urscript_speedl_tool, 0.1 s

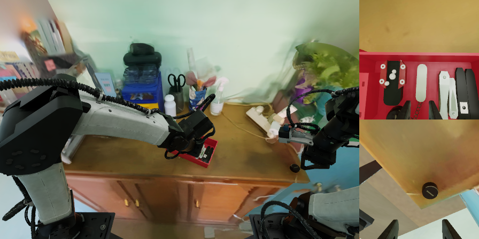R 411 472 256, -1 100 -3, 61 3 79, 50. L 40 508 348, 23 84 50, 89 2 -46, 21. Camera 555, -1 72 69, 100 1 0

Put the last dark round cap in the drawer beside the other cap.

speedl(in_tool([0.001, -0.005, 0.013, 0.02, -0.01, 0.04]), a=5) # right
rq_move(118) # right
speedl(in_tool([-0.111, -0.166, -0.140, -0.06, -0.24, 0.06]), a=5) # left
rq_move(197) # left
